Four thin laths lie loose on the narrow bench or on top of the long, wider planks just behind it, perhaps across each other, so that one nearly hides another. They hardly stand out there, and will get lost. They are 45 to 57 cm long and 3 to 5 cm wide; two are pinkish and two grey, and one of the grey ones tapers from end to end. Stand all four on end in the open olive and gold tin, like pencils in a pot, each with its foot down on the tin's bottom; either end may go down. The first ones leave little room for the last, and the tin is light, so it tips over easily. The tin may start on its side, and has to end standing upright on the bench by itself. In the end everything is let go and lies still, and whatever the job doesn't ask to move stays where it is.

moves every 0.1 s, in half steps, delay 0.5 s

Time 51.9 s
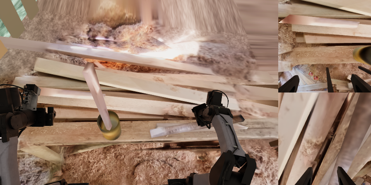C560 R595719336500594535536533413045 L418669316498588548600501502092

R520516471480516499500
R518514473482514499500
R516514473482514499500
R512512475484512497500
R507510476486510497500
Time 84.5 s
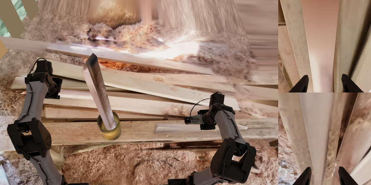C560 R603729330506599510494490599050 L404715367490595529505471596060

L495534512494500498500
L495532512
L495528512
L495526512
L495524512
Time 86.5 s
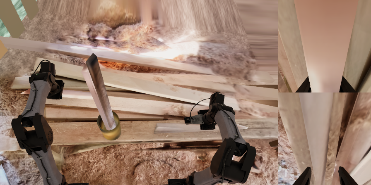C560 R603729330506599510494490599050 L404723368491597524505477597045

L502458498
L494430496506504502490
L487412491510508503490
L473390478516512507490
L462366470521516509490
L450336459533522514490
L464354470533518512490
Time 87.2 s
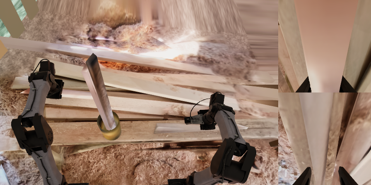C560 R603729330506599510494490599050 L404721367491597523505477597045

L468354466535524516490
L476366461535530520490
L479364453537534522490
L487348451542536527490
L497332456550538531490
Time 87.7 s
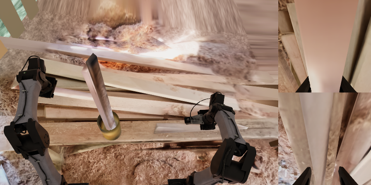C560 R603729330506599510494490599050 L398707364490595529513472595045

L520334461550542533490
L534344462550542533490
L548354465548542533490
L558362465548544533490
L572364468548544531490
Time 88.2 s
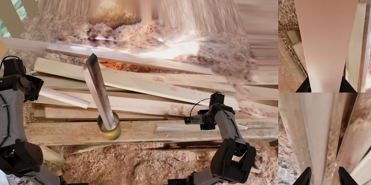C560 R603729330506599510494490599050 L393686354487589545531461587045

L584364471550546529490
L594370472550548527490
L596374472550548527490
L596382470553546525490
L596384470553546525490
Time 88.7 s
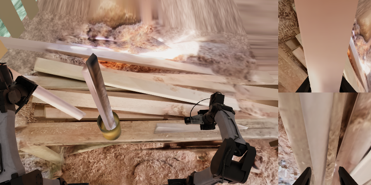C560 R603729330506599510494490599050 L400663343487575564556452567045

L590392469553544523490
L584392471555542521490
L563406478549534517490
L566406476549534515490
L570404472553536515490
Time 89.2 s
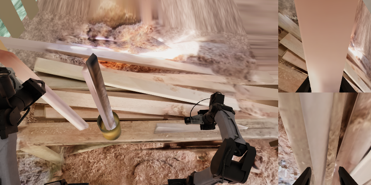C560 R603729330506599510494490599050 L418648336499561579578451539045

L560412476547530513490
L562406468553532513490
L566400464557534513490
L554412469551528511490
L556406463555530511490
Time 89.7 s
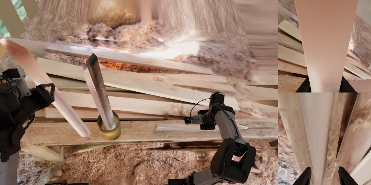C560 R603729330506599510494490599050 L432639330513549586588455513045

L557404459559532512490
L567404450563538514490
L570400442569540514490
L566398440571540512490
L564400440573538512490
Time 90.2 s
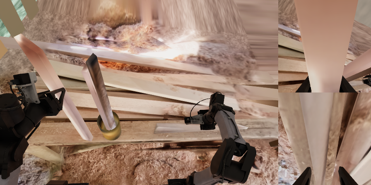C560 R603729330506599510494490599050 L443634324526538589591461490045

L561404452570534510490
L560410464566530508490
L553418483558522503490
L543424493552514501490
L530428498546508497490
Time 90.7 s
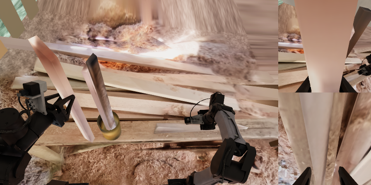C560 R603729330506599510494490599050 L455629317543523587589473463045

L518432505540502494490
L508438508534498494490
L506440508530496494490
L504440506531496492490
L502440502529496492490
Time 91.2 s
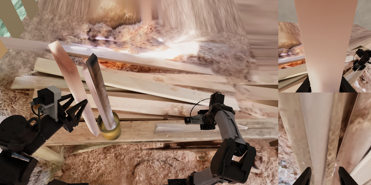C560 R603729330506599510494490599050 L467625313558511581581487443045

L500438502531496492490
L500438500529496492490
L498438498529496492490
L496438494529496490490
L493434490529496490490
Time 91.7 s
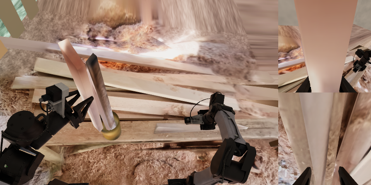C560 R603729330506599510494490599050 L470625316560509580580490441045

L493434490529496490490
L493436490529496490490
L493436490529496490490
L493440488527498492490
L493446488525498491490
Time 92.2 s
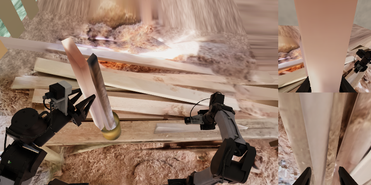C560 R603729330506599510494490599050 L472626318559509580580491441045

L495456488520500493490
L496468492514500495490
L498480498508500496490
L500494502
hold
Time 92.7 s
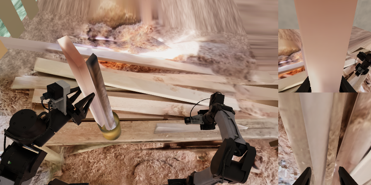C560 R603729330506599510494490599050 L471622318559504581581493442045

L502504504
L502506504
L500506502
L502506502
L502506504
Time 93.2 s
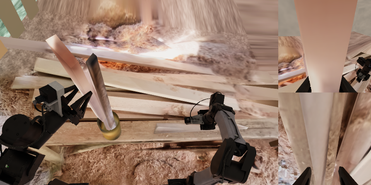C560 R603729330506599510494490599050 L471617316558496581581495441045

L500506502
L500506502
L500506502
L498506506500496500490
L494508508500490500490
L492516508502484500490
L490516503506482498490
L490520497508484498490
L490518493512486497490
L495514490514492497490
L497514490514496497490
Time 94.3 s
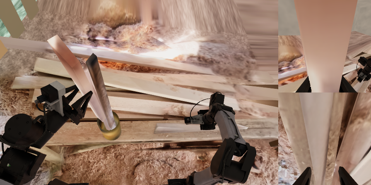C560 R603729330506599510494490599050 L471619318557497582582494443045

L496514492512496497490
L498516492512498495490
L499516490514498495490
L499516490514500495490
L499518490514500495490
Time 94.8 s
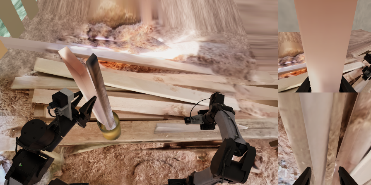C560 R603729330506599510494490599050 L471630319551500586586495449045

L501520490514500495490
L503528490514500497490
L502534492514500497490
L502538492514500497490
L502538492514500497490
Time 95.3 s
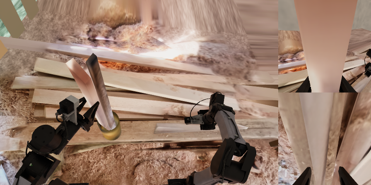C560 R603729330506599510494490599050 L472642319550500586586495450045

L503534490514500495490
L503532490514500495490
L502534492512500495490
L500530492512500497490
L500514494512500497490
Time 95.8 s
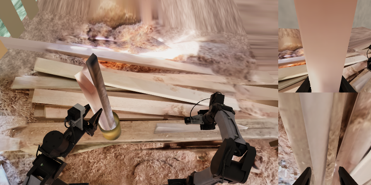C560 R603729330506599510494490599050 L473657319551502586586496449045

L500506494512500497490
L500504496510500497490
L502508496508500498490
L502508496506500498490
L502500498506500498490
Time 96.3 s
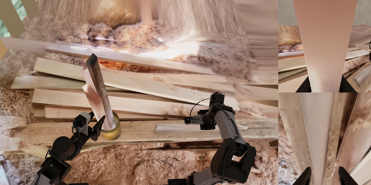C560 R603729330506599510494490599050 L474673318551504586586496449045

L502500500506500498490
L502500500
L502504500
L502504498
L504502498
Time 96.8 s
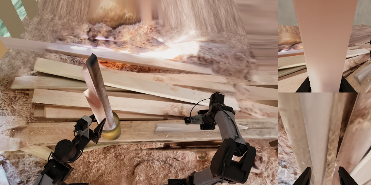C560 R603729330506599510494490599050 L474678317551503586586497449045

L504506500
L504510500
L504510500
L502510500
L504510500
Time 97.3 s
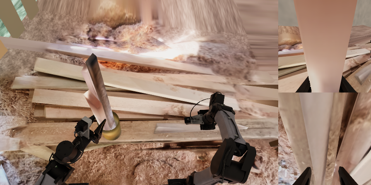C560 R603729330506599510494490599050 L474680317551501586586497449045

L504510500
L504510498
L502510498
L502510498
L502510500
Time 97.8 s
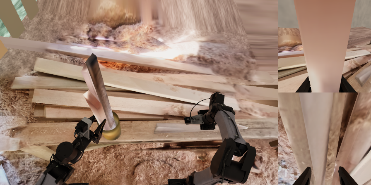C560 R603729330506599510494490599050 L474680317551499586586497449045

L502510500
L502510500
L502510500
L502508500
L502508500
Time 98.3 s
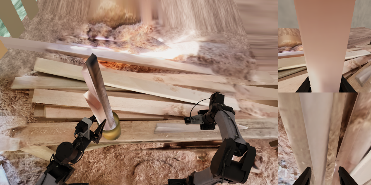C560 R603729330506599510494490599050 L474680317551499586586497449045

R498506500498500500508 L500504500498500502514
R498510500496500500508 L500500502500500500512
R498520498492500502500 L500500502500500500511
R496532494488500503500
R494548492482500505500 L498494498
R493564490478500507500 L496494494
R493568488476500507500 L491492483
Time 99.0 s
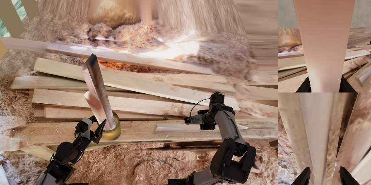C560 R603729330506599510494490599055 L474680317551499586586497449050

R495564490478500507500 L484492473
R494552494482500505500 L475492456
R496544496484500505500 L469500446
R498530500490500503500 L476512461494500504500
R498520504492500502500 L478524467490500507500
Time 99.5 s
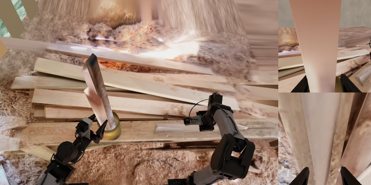C560 R602735328504600504494496600057 L474680317551499586586497449056

R500514506 L482530471485500509500
R500516506 L480532469485500509500
R500516506 L482526473488500507500
R500514506 L485524477490500507500
R500514508 L489526483488500507500
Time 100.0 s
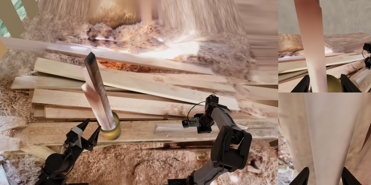C560 R602742326501600494494506600057 L469673308551490586586497449056

R500514508 L489522483490500505500
R500510506 L489514483492500504500
R500504502 L489510483494500504500
R500504498 L491508483494500504500
R498504498 L491506485494500504500
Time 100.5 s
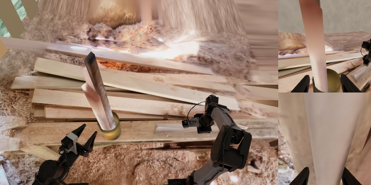C560 R602742326501600494494506600057 L465675303551493586586497449056

R498504498 L493502488
R498504498 L494500492
R500504496 L494494494
R498504496 L494490494
R498504496 L494488494
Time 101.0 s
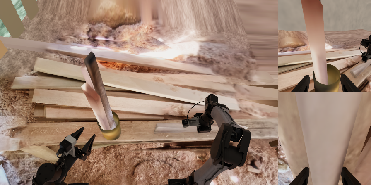C560 R602743327501600493494507600057 L464677300551495586586497449056

R498504496 L494486494
R498504496 L494484496
R498504496 L496484498
R498504496 L496488498
R498504496 L498496500
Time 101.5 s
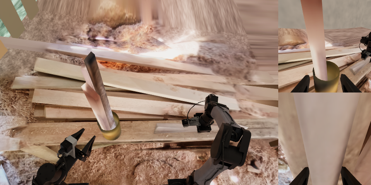C560 R602743327501600493495507600057 L464679299551498586586497449056

R498504496
R498504496
R498504496
R498504496498500500460
R498504496498500500460
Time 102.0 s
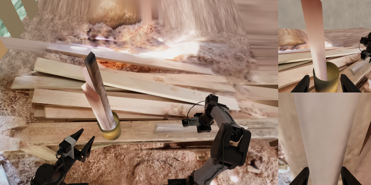C560 R602743327501600493495507600057 L463677299551498586586497449056

R498502494498498502460
R496502492498498502460
R496502492498498502460
R498498492
R498492492
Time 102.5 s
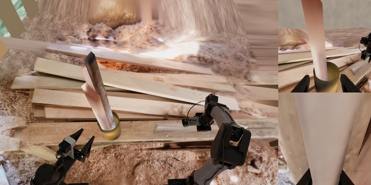C560 R602744328501600494495506600042 L463677299551498586586497449056

R498478494
R496462494
R488436493500500504490
R480410499504502504490
R461380508513506509490
R445354513521510511490
R421336511531514518490
R435368508527512518490
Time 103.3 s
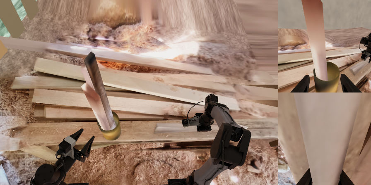C560 R602743327500600492495508600041 L463677299551498586586497449056

R426372500527514522490
R414370497528518528490
R394350500534520532490
R416368503533516526490
R414364499534518530490
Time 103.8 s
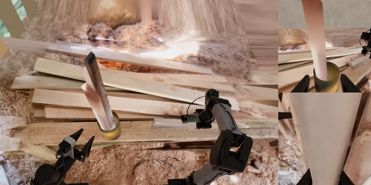C560 R596728328497600496498504600041 L463677299551498586586497449056

R408366493532520534490
R390350489536520540490
R412366495534514534490
R412362493536516538490
R409360489534516542490
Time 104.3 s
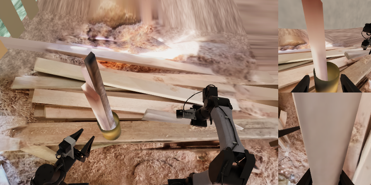C560 R582712327486599507507494600041 L463677299551498586586497449056

R420378491532510536490
R413360489536510540490
R409348487537512546490
R422366489534508540490
R417352487537506544490
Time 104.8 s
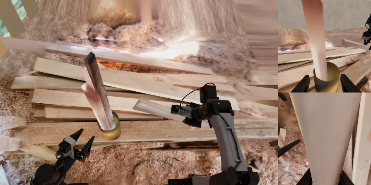C560 R568697325473594519519486597041 L463677299551498586586497449056

R409340487539506550490
R422358491538504542490
R416338491541504549490
R442362499540504540490
R424340497543502549490
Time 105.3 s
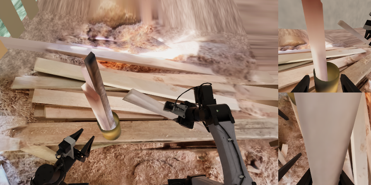C560 R554684323460587527528484595041 L463677299551498586586497449056

R442358499542500543490
R426330496545498551490
R444346497544498543490
R456360495544496537490
R444344493543496545490
